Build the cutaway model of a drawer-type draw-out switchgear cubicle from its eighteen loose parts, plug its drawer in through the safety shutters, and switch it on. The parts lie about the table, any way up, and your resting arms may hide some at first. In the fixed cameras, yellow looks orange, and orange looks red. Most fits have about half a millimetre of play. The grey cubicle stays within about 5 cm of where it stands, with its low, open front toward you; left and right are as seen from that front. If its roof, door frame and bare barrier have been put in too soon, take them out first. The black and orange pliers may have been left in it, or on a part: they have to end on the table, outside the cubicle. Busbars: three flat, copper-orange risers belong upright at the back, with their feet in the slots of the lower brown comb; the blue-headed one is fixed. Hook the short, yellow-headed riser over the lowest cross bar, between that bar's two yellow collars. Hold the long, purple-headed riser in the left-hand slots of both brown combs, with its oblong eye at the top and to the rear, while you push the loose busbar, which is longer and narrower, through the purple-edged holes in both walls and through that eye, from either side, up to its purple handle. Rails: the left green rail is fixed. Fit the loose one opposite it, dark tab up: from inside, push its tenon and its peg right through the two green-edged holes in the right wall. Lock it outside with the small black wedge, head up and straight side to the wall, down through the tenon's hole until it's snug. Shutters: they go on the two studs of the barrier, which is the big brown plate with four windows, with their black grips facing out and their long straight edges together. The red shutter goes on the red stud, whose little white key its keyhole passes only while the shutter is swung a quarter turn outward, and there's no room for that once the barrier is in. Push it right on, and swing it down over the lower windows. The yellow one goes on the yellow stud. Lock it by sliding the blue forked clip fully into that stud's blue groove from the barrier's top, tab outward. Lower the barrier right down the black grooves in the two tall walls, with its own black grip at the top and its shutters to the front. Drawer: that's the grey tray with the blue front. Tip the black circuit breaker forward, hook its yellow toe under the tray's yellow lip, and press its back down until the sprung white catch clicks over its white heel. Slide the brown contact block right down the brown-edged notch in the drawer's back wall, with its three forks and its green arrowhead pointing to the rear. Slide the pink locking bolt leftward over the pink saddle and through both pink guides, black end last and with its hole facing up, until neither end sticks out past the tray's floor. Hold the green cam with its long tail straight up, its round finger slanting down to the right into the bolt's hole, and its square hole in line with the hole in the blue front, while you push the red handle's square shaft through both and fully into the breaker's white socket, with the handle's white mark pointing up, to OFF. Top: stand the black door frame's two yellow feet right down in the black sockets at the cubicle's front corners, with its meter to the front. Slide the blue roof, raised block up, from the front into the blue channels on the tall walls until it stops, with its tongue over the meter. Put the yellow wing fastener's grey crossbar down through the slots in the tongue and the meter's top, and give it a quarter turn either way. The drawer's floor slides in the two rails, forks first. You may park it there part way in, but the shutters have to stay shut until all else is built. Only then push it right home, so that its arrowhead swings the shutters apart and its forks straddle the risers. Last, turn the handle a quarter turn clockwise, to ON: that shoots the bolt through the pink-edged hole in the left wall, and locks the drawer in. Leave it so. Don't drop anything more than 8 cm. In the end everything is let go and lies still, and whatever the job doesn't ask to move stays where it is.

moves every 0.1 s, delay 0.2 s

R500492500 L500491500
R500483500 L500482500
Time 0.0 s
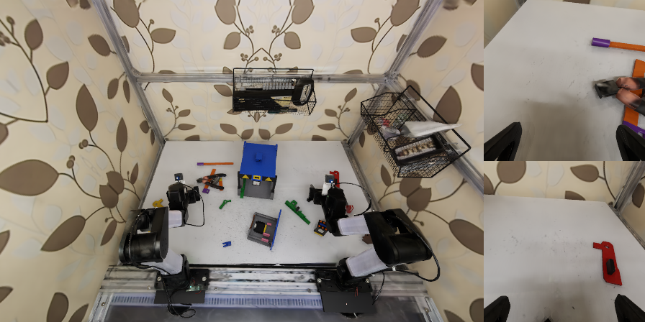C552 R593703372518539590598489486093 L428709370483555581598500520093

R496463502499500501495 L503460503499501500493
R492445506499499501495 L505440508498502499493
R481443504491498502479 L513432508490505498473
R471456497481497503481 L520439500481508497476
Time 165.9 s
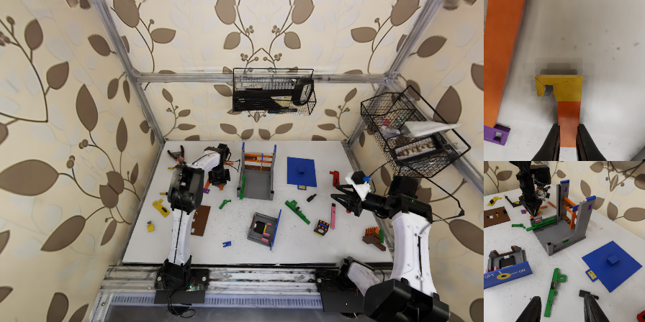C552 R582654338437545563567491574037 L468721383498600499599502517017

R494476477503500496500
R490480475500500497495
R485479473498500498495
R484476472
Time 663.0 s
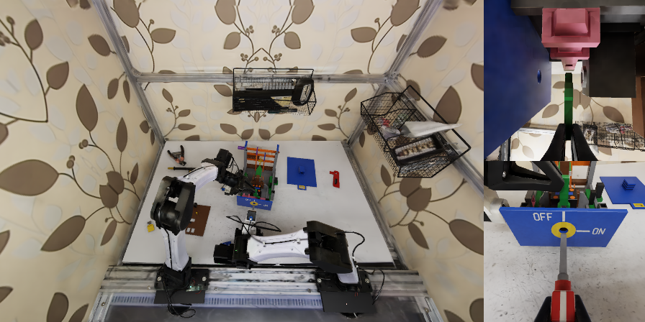C552 R508700327517552584598500480016 L509692356585549482520501598007

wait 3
L500502500
L501503500500499499494
L501504500
L501505499
L500506498
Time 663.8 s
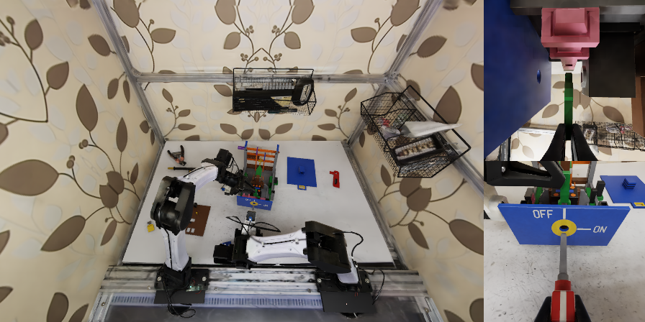C552 R508701327517552583598499480016 L509692357585549483520500598007

L500506498
L500506497
L500506497
L500506497
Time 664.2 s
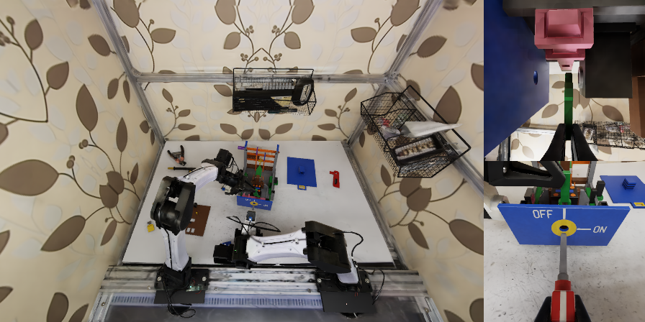C552 R508701327517552583598499480016 L509692357586549483520499598007

L500506497
L500507497
L500506497
L500504499
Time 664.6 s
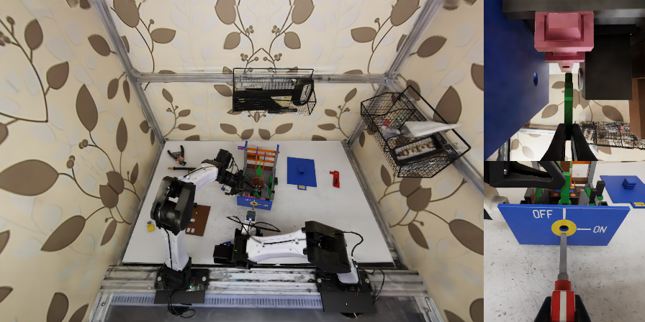C552 R508701327517552583598499480016 L509693357586549483519500598007

L500503500
L500503500
L500503499
L500503499
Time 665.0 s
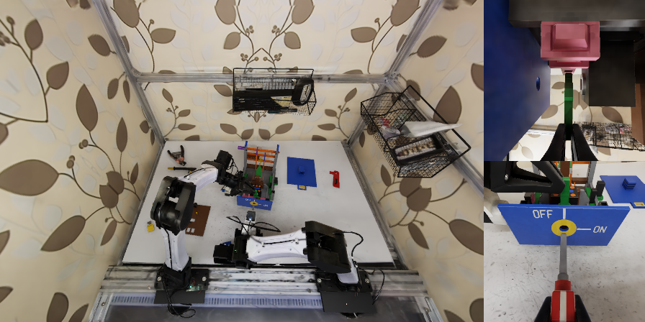C552 R508701327517552583598499480016 L509694356586549483519500598007

L500504499
L499505500
L498507501
L499507501
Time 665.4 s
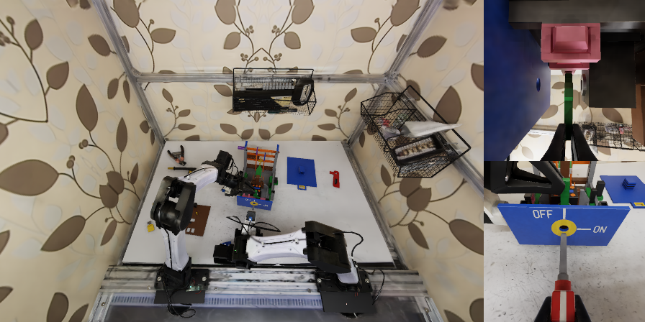C552 R508701327517552583598499480016 L509694356586549483519500598007

L499505500
L500503500
L500502500
L500502500
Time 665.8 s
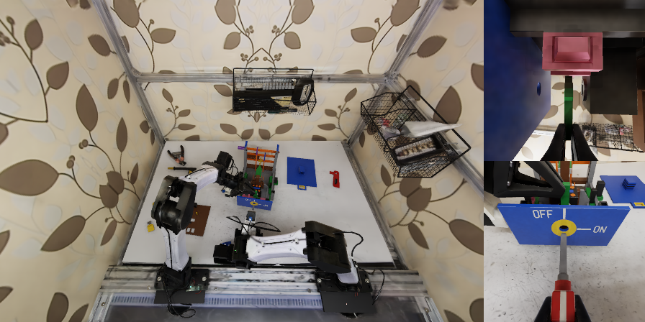C552 R508701327517552583598499480016 L509695356586548483519501598007

L499502500
L499502500
L500502500
hold
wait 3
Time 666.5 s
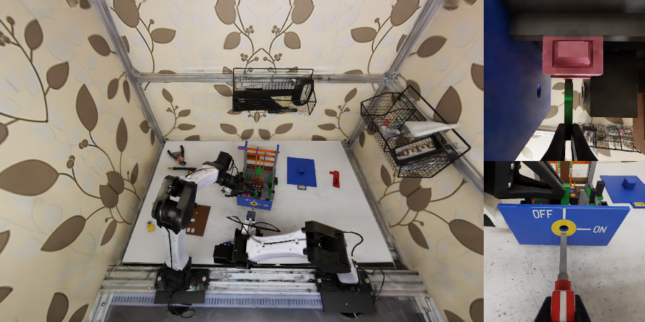C552 R508701327517552583598499480016 L509696356586548482520501598007

R500501501
R501501503
R501501504
R500500505
R497499504
R496498502
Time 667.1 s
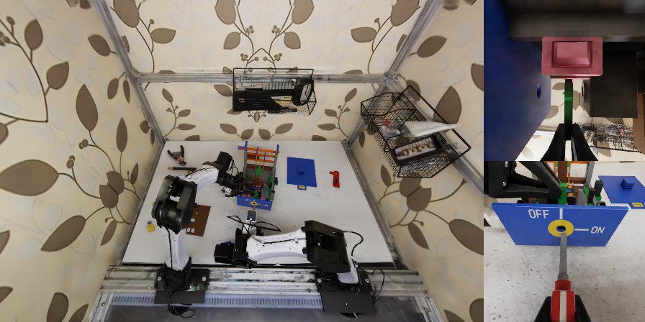C552 R509702328519552583598498479016 L509696356586548482520501598007

R496497502
R497497502
R497497502
R497497502
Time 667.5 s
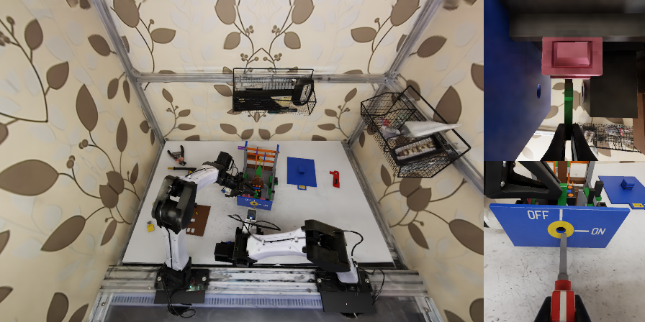C552 R509702328519552583598497480016 L509696356586548482520501598007

R497497502
R497497502
R497497502
R498496502
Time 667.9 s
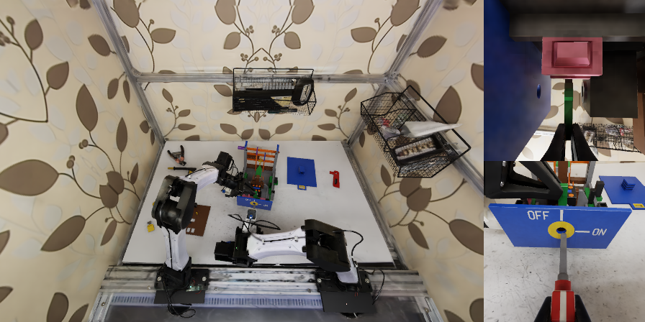C552 R509702329519552583598497480016 L509696356586548482520501598007

R498496501
R499496502
R499495502
R499495502
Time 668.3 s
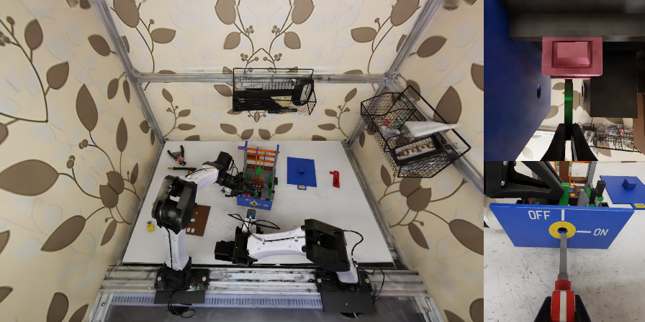C552 R509702329518552583598497480016 L509696356586548482520501598007

R499495503
R499495503
R500495506
R501495508
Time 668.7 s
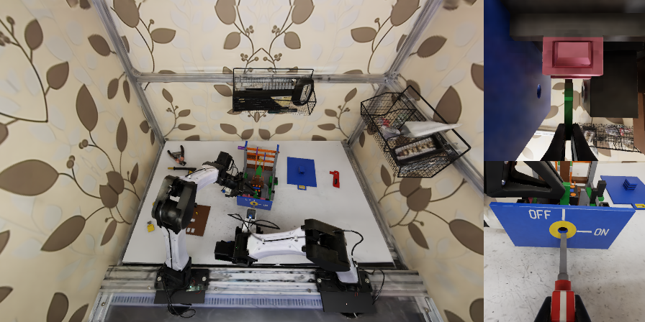C552 R509702329518552583598497480016 L509696356586548482520501598007

R501495510
R500500500500500500490
R500500500
L499501498
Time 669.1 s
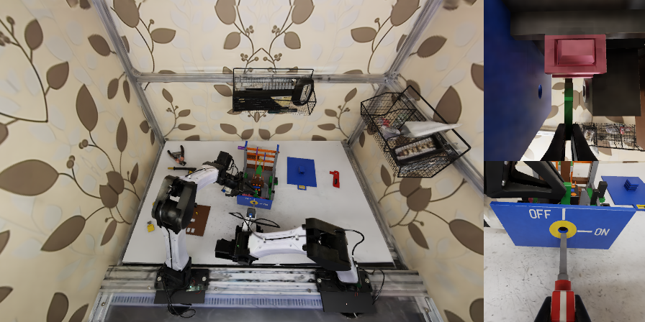C552 R509702331518553583598497481016 L509696357586548483520499598007

L499501498
R498499498499500501490 L499501498
R496497496499501502490 L499501498
R494496494498501503490 L499501498
R493495494498501504490 L499501498
R492495493498501504490 L499501498
R493495491498501504490 L500501498
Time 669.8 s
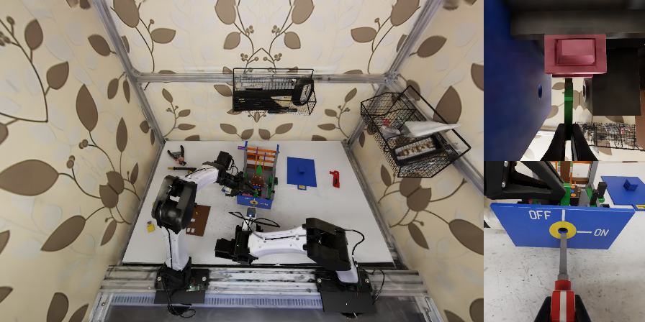C552 R509701331518553583598498480016 L509696357586548483520499598007

R496497494499501502490 L500500498
R499499496
R500501497500500499490
R500501497
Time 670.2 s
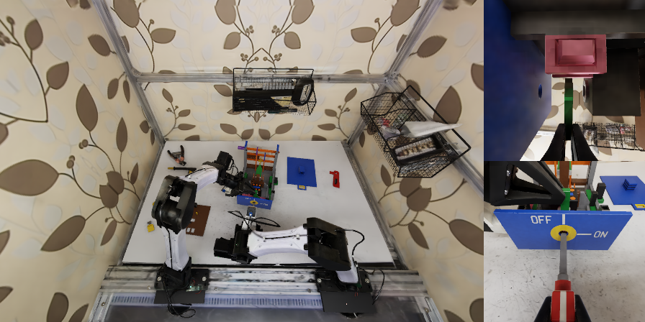C552 R508700330518553583598499479016 L509696357586548483520499598007

R500501497
R500501497
R500501497
R500501497
R499501497
R499501497
R498501498
R498501498
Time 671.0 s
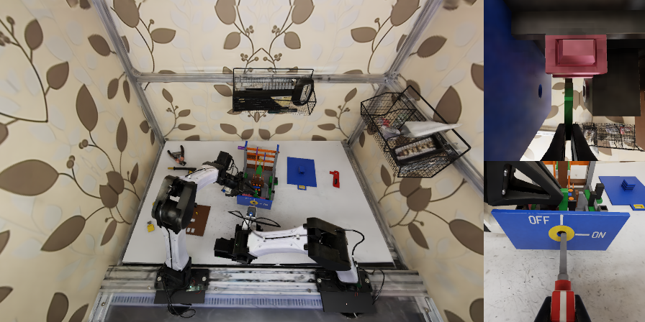C552 R509700330519553583598498479016 L509696357586548483520499598007

R498501499
R498501499
hold
hold
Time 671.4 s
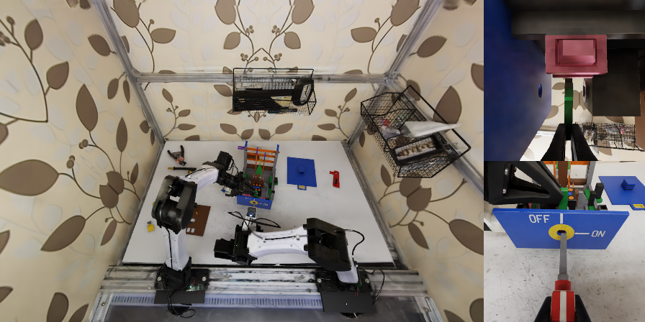C552 R509700330519553583598499479016 L509696357586548483520499598007

hold
hold
hold
hold
hold
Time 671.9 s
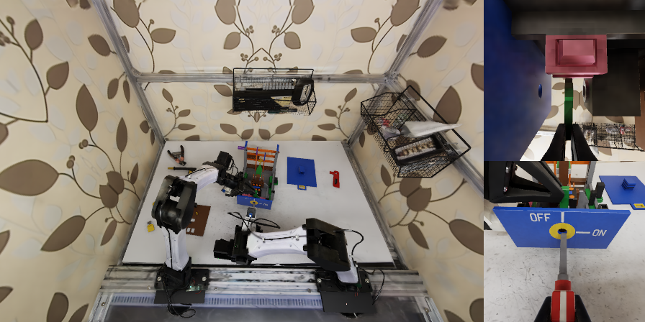C552 R508701330519553583598499479016 L509696357586548483520499598007

hold
R499501500
R499502499
R500502500
R500501501
R501499502
R501499503
R501499503
R501498503
R501498504
R501498504
R501498504
R501498504
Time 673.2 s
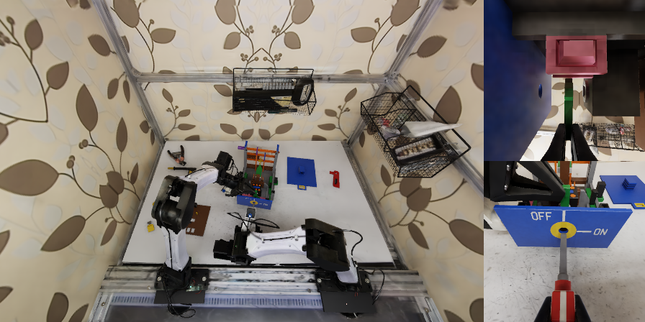C552 R508701330519553583598499479016 L509696357586548483520499598007

R501498504
R502498504
R502498504
R503498503
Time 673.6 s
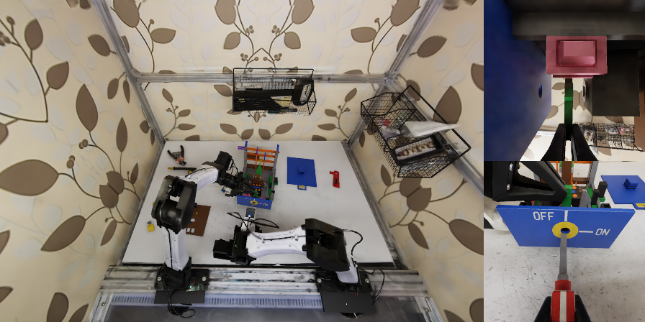C552 R508701330518553583598499480016 L509696357586548483520499598007

R503498505
R503497506
R503497508
R502497511
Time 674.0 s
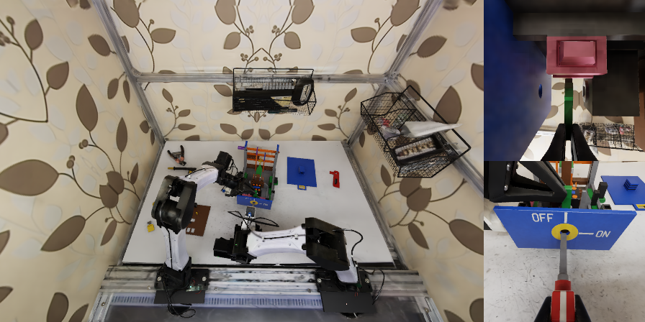C552 R508701331518553583598497480016 L509696357586548483520499598007

R503497514
R500500500500500500490
R500500500
R500500496
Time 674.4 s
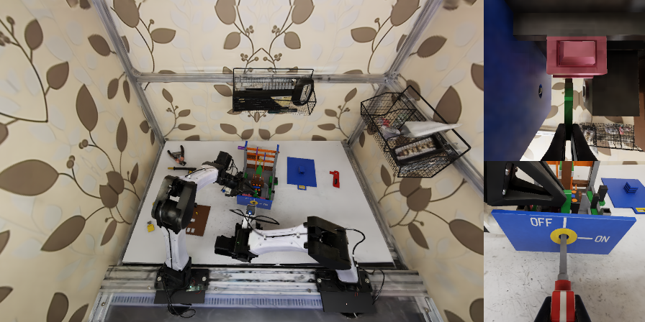C552 R509701334519553583598498479016 L509696357586548483520499598007

R499500496
R499500496
R500499499501500501490
R500498501
R501498504502501501490
R501497506
R501497506
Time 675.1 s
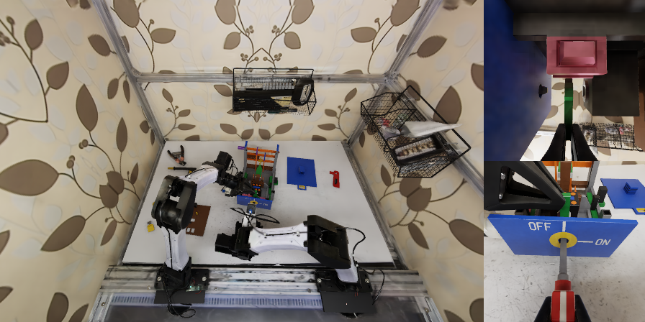C552 R509701334519553583598498480016 L509696357586548483520499598007

R502497506
R502497505
R500498501501499501490
R498499498499499501490
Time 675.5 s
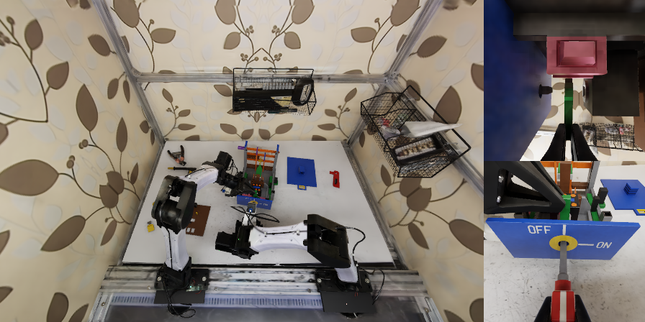C552 R509701335519552583598498479016 L509696357586548483520499598007

R498499497
R498499497
R498498498
R498498498
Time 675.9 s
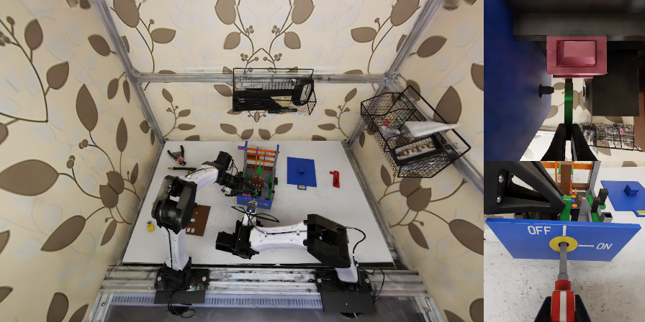C552 R509701335519552584598497480016 L509696357586548483519500598007

R498498497
R498498498
R499498498
R499499499
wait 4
